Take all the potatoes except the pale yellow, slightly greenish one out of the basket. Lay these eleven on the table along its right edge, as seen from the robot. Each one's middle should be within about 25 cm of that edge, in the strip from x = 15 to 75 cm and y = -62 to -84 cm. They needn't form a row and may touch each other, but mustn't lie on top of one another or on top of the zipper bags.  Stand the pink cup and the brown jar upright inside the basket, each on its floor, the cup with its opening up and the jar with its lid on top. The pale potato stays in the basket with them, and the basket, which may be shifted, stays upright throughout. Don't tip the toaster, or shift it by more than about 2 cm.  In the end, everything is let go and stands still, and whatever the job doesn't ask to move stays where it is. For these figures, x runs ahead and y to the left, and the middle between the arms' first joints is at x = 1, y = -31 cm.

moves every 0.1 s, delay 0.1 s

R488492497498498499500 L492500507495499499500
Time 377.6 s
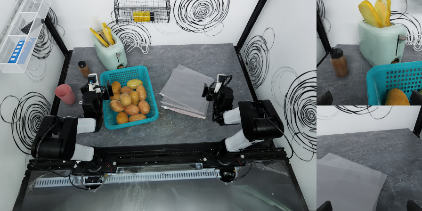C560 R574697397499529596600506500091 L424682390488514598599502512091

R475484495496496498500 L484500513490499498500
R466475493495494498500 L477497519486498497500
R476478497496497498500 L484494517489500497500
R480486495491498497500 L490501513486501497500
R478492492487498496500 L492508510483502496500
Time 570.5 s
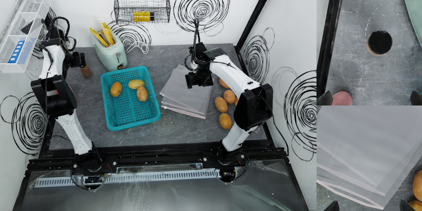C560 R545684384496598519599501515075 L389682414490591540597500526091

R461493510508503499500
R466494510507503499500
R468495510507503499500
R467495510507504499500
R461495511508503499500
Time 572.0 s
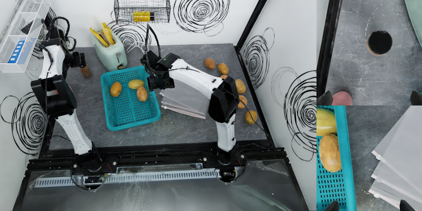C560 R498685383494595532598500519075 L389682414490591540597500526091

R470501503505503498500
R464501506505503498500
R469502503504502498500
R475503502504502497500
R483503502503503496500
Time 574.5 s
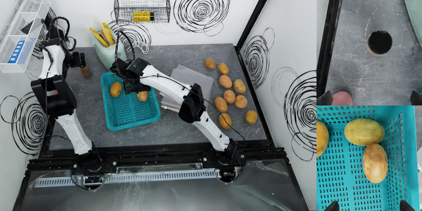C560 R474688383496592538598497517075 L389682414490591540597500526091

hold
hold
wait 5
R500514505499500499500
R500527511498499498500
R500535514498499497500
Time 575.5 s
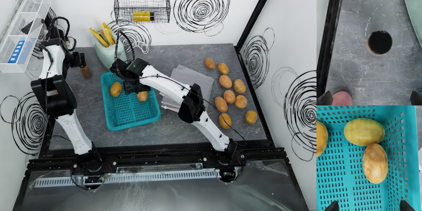C560 R473690383496593538598497517075 L389682414490591540597500526091

R500545516497498497500
R501545518497498497500
R501541518498498498500
R499528514
R499523511
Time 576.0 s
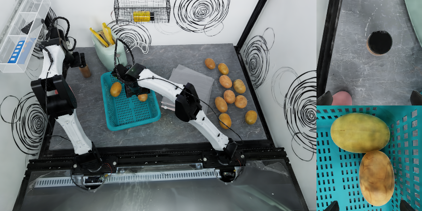C560 R474705389501593536598492518075 L389682414490591540597500526091

R498520509
R499521509
R501523508
R502522507
R502519506
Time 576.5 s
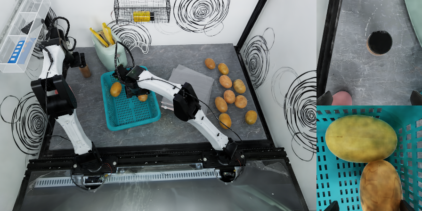C560 R473709391500593536598492518075 L389682414490591540597500526091

R501519505
R500521505
R500522505
R498521504
R498517503
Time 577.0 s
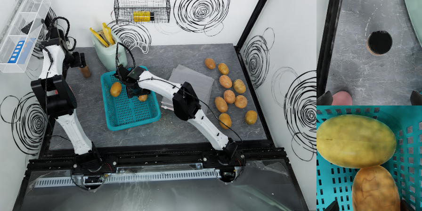C560 R474712393501593536598492518075 L389682414490591540597500526091

R499513502
R500510501
R501509500
R501509500
R501507500
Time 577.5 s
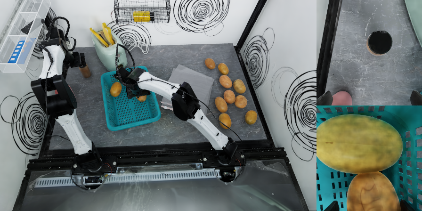C560 R473715393501593536598492519075 L389682414490591540597500526091

R500503501
hold
hold
hold
hold
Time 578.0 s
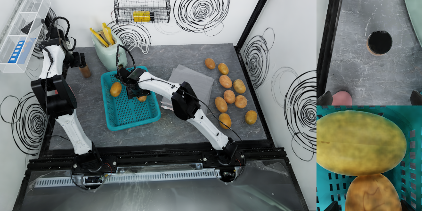C560 R473716393499594535598493519075 L389682414490591540597500526091

hold
R501500499500500500460
R501500499500500500460
R500499500500500500461
R500497500500500500464
R500497500500500500464
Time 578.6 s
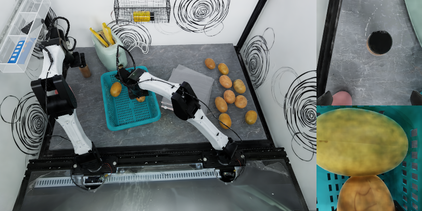C560 R473716393500594535598493519054 L389682414490591540597500526091

R500497500500500500464
R500497499
R500497500
R500497500
R500497500
R499497500
R499497501
R499497501
R499497501
R499497501
R499474495503500503490
R499452490504500505490
R499430486506501507490
R498411484508501509490
R497428487507501507490
R501430488507501506490
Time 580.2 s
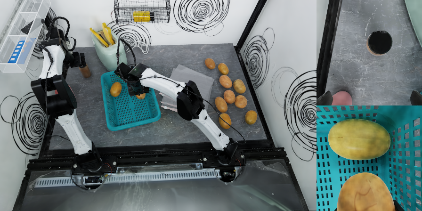C560 R473698389494592538598498520054 L389682414490591540597500526091

R508433489506501503490
R519433492505502501490
R525428495506502501490
R534440500506502500490
R541453504506501499490
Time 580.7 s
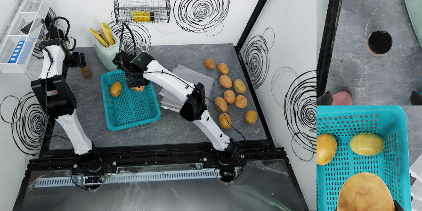C560 R475677387489590542598502520054 L389682414490591540597500526091

R549467513505501497490
R548476521506501498490
R541482525507500499490
R537488525506499499490
R534488526506498500490
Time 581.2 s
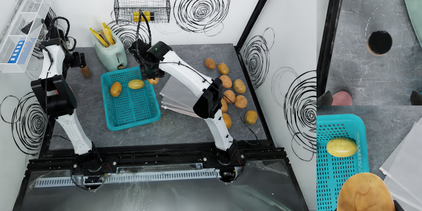C560 R495672394496591542598496518054 L389682414490591540597500526091

R534487526505497500490
R525486519505497501490
R524486519505497502490
R526487519505497502490
R530488522505497502490
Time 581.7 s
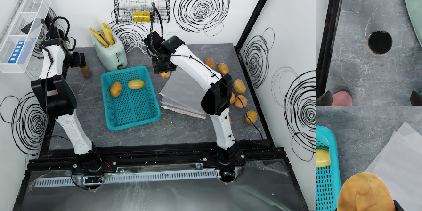C560 R507673403498590543598493518054 L389682414490591540597500526091

R524487519505497502490
R525488521506497503490
R525489521507496503490
R529489523507496503490
R522487520508497504490
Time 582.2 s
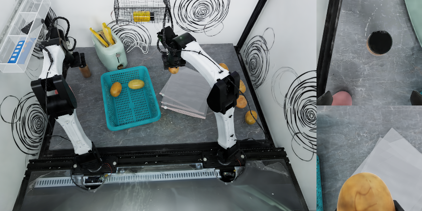C560 R520674411498590543598493519054 L389682414490591540597500526091

R522486523508497504490
R523487523509497504490
R527488527509496504490
R522488522508497503490
R523487523509497503490
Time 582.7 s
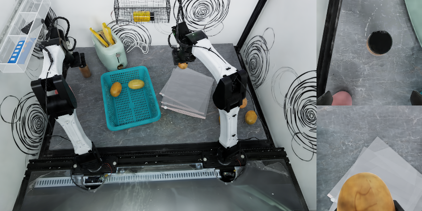C560 R534675422497588547598494518054 L389682414490591540597500526091

R522489524509497503490
R526491527509496503490
R521491522508497503490
R523494524508497503490
R523498524507496502490
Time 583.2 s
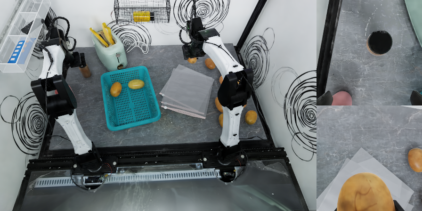C560 R544674429496586551598494518054 L389682414490591540597500526091

R527502527507496502490
R521504523506497502490
R523509525505497502490
R523512526505497502490
R527514529505496502490
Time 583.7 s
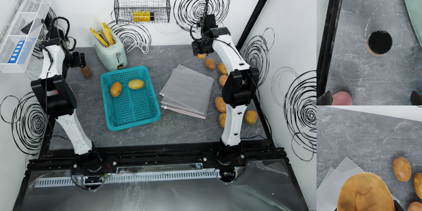C560 R555674436494583555598495519054 L389682414490591540597500526091

R520509525505497502490
R523506526506497501490
R523503529508496502490
R527503532509496502490
R521503527508497502490
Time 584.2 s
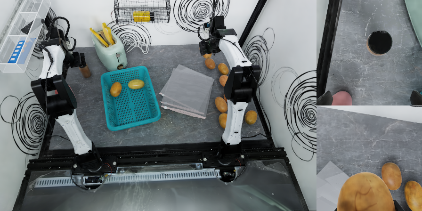C560 R567680444492583556598496520054 L389682414490591540597500526091

R524505526507497501490
R524505527508496502490
R528506531509496502490
R522505525508497502490
R524508525507497501490
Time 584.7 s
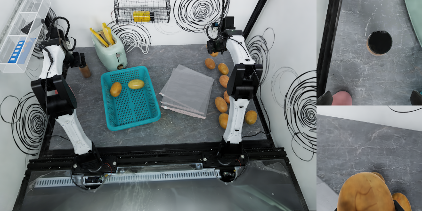C560 R581685452492581558598496519054 L389682414490591540597500526091

R524509526507496501490
R528510530508496501490
R521509524507497501490
R523513521506497501490
R522516522506497501490
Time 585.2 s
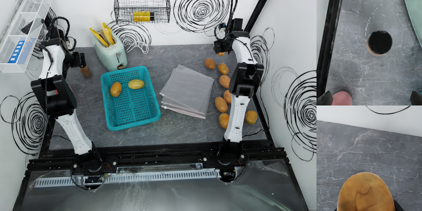C560 R591691458491579560598496519054 L389682414490591540597500526091

R524518526507496502490
R519515521506497501490
R517522518506497501490
R512524516506497501490
R509521518507497501490
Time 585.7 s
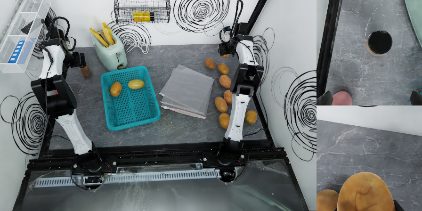C560 R599699464490578562598496520054 L389682414490591540597500526091

R504526514505497501490
R502526511504498501490
R500524508504498501490
R499522508504498501490
R499520507504498501490
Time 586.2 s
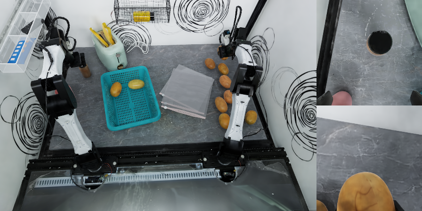C560 R601707465490577563598496521054 L389682414490591540597500526091

R499516507504498501490
R499515507504498501490
R499515506503498501490
R499517505503498502490
R499518504
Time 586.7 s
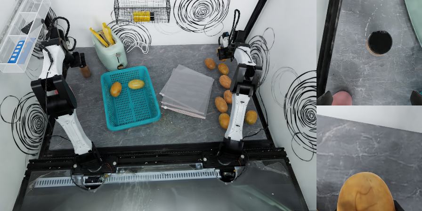C560 R601710466489576565598495521054 L389682414490591540597500526091

R499516503
R499513504
R498510504
R498509504
R498509503
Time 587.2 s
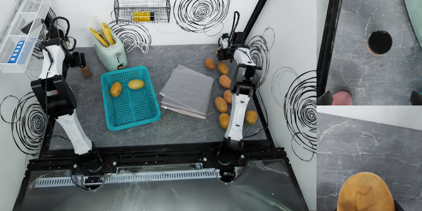C560 R601712467489575565598496522054 L389682414490591540597500526091

R498509503
R498509502
R499506501
R500502501
R501498501
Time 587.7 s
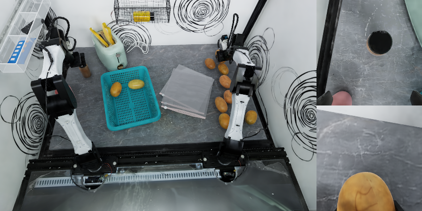C560 R600715467487575565597497523054 L389682414490591540597500526091

R501498501
hold
hold
hold
R500499500499501499522
R500499500500500499522
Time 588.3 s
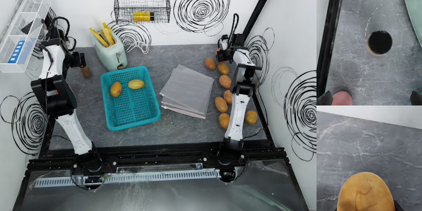C560 R600714467487574566597497523056 L389682414490591540597500526091

R500499500500500499519
hold
hold
hold
R501477491
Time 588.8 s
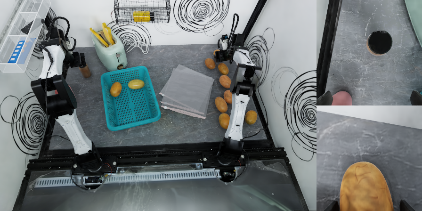C560 R600714467487574566597497523075 L389682414490591540597500526091

R502455483
R498435472499501501500
R495413468
R496422477503501501500
R484432474503501502500
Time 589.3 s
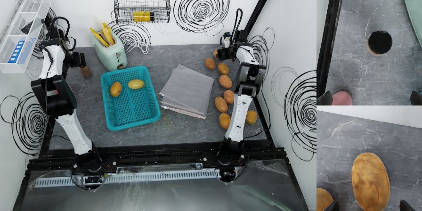C560 R600698460487575565597497523075 L389682414490591540597500526091

R473450467499501504500
R463467462496502506500
R457468466498502506500
R455468471500502505500
R469473480501502504500
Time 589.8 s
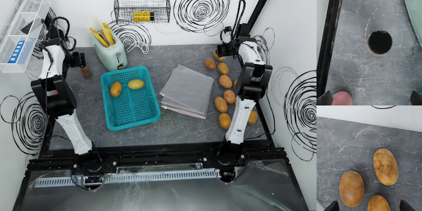C560 R588688448483577562597502523075 L389682414490591540597500526091

R472476483502504503500
R470479482502504504500
R464481478501505504500
R469477484503503503500
R468475486504504503500
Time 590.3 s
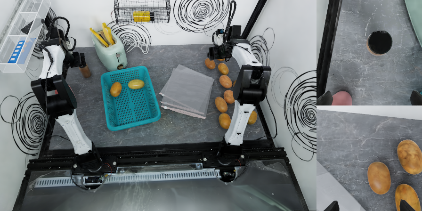C560 R574686441480578559597508523075 L389682414490591540597500526091

R469476485504504504500
R464480481503505504500
R471480486503504504500
R469480486503504504500
R469480486503505505500
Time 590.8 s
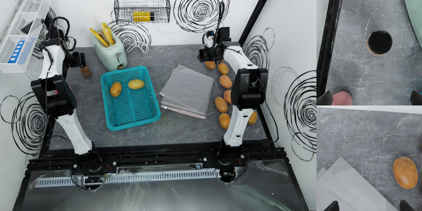C560 R561684435477578559597511522075 L389682414490591540597500526091

R465482481503505505500
R472482485503505504500
R470481486504505504500
R470482487504506505500
R465484483503506505500
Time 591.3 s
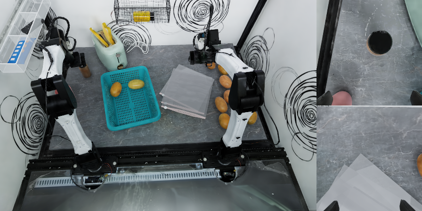C560 R547684428475578558597516520075 L389682414490591540597500526091

R472483486503505505500
R471482487503505505500
R471482487503505505500
R467484484502506506500
R472484485503505505500
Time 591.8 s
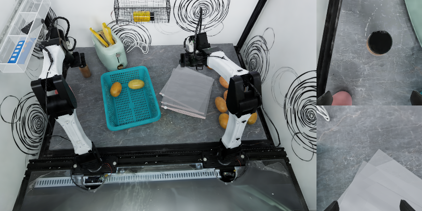C560 R534684424472578557596521518075 L389682414490591540597500526091

R472484485503505505500
R472484486503506505500
R467483485503506506500
R473483487503505505500
R473484487503505506500
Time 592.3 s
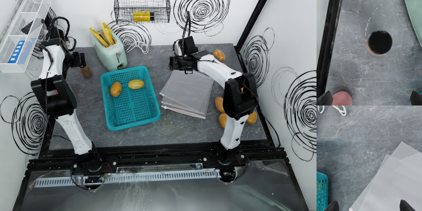C560 R519684417469577555595526518075 L389682414490591540597500526091

R473484487503506506500
R467484486503507506500
R473484488503505505500
R472485489503505505500
R471485491503506506500
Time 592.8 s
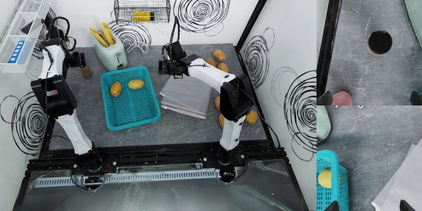C560 R506684410466577554594530516075 L389682414490591540597500526091

R465485491502507506500
R470486494502506506500
R470491493502506505500
R472496491500506504500
R466497489500506504500
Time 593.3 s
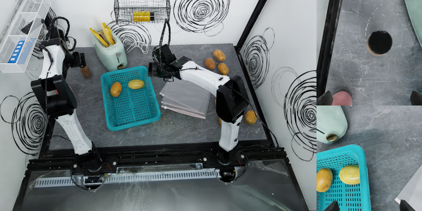C560 R494681405463575555592536514075 L389682414490591540597500526091

R472495492501505504500
R472496489501505503500
R472496490500506503500
R466496489500507504500
R474497490500506503500
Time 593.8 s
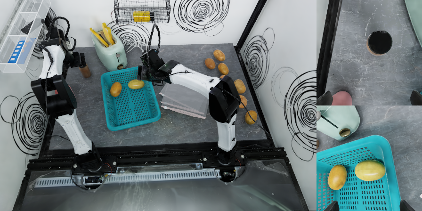C560 R477682398459573554590541513075 L389682414490591540597500526091

R475500487500505502500
R475501488500506502500
R470500488500506502500
R475500489500505502500
R479500489500505501500
